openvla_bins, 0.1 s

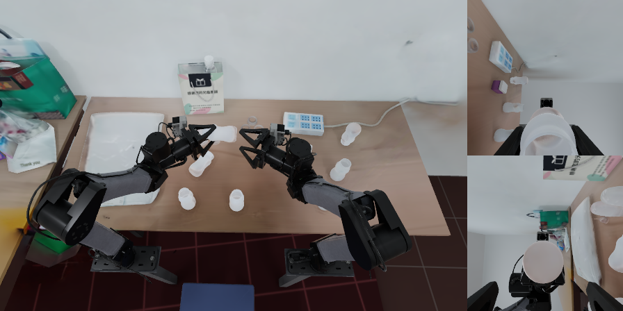R 32 -45 816, -84 -46 30, 1 53 85, 91. L -68 -72 833, 83 -47 29, 0 -52 -85, 50. Camera 914, -1 -51 -86

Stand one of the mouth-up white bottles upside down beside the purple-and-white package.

125 127 129 128 128 129 239 128 128 128 128 128 128 123
